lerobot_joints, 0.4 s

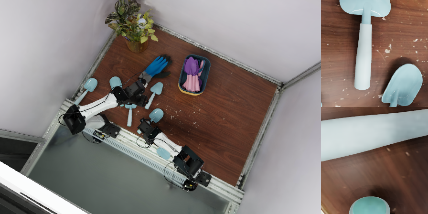R joints 76 101 60 -38 2 14, 86 17 26, 8 13 -99, 88 -48 1, 24. L joints -28 69 48 -44 8 -36, 235 149 122, 29 -33 -90, 4 -93 36, 48. Camera -36 -100 1482, 20 10 -97, 46 -89 0
{"right_j1.pos": 75.9, "right_j2.pos": 101.4, "right_j3.pos": 59.6, "right_j4.pos": -38.3, "right_j5.pos": 2.5, "right_j6.pos": 14.3, "right_grip.pos": 26, "left_j1.pos": -27.9, "left_j2.pos": 69.4, "left_j3.pos": 48.5, "left_j4.pos": -43.7, "left_j5.pos": 7.9, "left_j6.pos": -35.8, "left_grip.pos": 52}

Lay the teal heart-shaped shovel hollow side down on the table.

{"right_j1.pos": 64.5, "right_j2.pos": 89.8, "right_j3.pos": 59.7, "right_j4.pos": -39.5, "right_j5.pos": -10.4, "right_j6.pos": 13.4, "right_grip.pos": 19, "left_j1.pos": -17.5, "left_j2.pos": 59.5, "left_j3.pos": 42.6, "left_j4.pos": -39.0, "left_j5.pos": 29.9, "left_j6.pos": -35.2, "left_grip.pos": 57}
